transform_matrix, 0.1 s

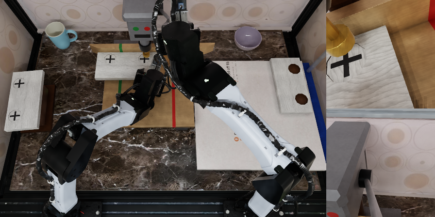R 461 -38 410, 96 9 -26, 9 -100 0, 32. L 479 41 119, 86 -5 -50, -20 -95 -25, 60. Camera -6 -15 942, 39 1 -92, 0 -100 -1
right matrix: 0.260 0.090 0.961 0.461 0.022 -0.996 0.087 -0.038 0.965 -0.001 -0.261 0.410; gripper: 0.032
left matrix: 0.464 -0.201 0.863 0.479 -0.317 -0.947 -0.051 0.041 0.828 -0.250 -0.503 0.119; gripper: 0.060

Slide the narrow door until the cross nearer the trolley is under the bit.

right gripper: 0.000
left matrix: 0.475 -0.188 0.860 0.479 -0.311 -0.950 -0.036 0.053 0.823 -0.251 -0.509 0.121
